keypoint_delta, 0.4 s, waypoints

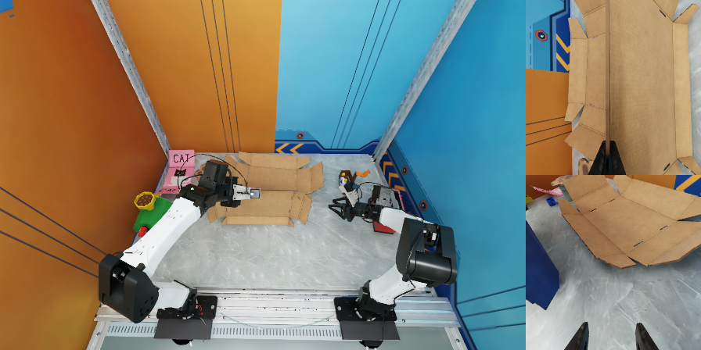R 291 776 482, -74 45 50, 63 19 75, 38. L -77 649 465, 47 68 56, -3 65 -76, 3. Camera 882, 0 77 64, 100 0 0

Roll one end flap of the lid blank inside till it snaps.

R499483505494489496495484507 L499489503505486513504490504
